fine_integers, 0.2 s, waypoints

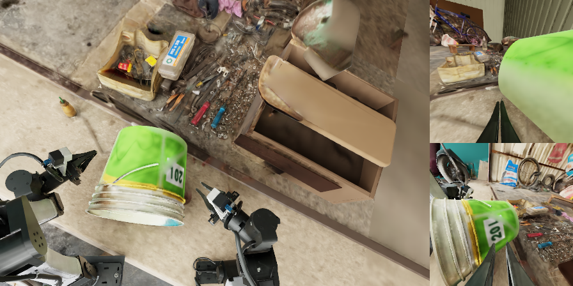R 243 -89 269, 67 71 -23, 75 -65 17, 15. L 359 237 126, 66 -75 -1, -75 -66 6, 0. Camera 144 20 908, 33 -21 -92, 1 -98 22
24270,-8920,26912,-19326,-10404,-16483,1519,35868,23656,12628,17362,-7187,16673,0

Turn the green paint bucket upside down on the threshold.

25534,-9688,24860,-18439,-8918,-14498,792,35870,23663,12635,17360,-7191,16674,0
